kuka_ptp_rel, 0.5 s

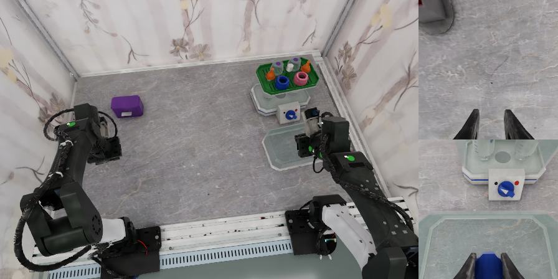R joints 0 45 27 -28 -6 -5, 254 -295 124, 70 8 -71, 11 -99 0, 28. L joints 7 83 58 -57 1 1, 268 348 106, 16 2 -99, 15 -99 0, 28. Camera -108 42 872, 46 -3 -89, -11 -99 -2

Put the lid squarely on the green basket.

R: PTP_REL {A1 0.12, A2 10.80, A3 17.62, A4 -7.84, A5 0.22, A6 0.05}
R: GRIP(16.5)
